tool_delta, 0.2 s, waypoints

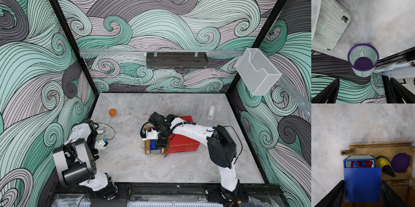R 7 793 370, -29 96 0, -5 -2 100, 63. L -387 793 274, -37 86 -35, 69 0 -72, 88. Camera 884, 0 76 65, 100 0 0

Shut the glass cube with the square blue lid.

R513497502501506496490 L500500500500501499499
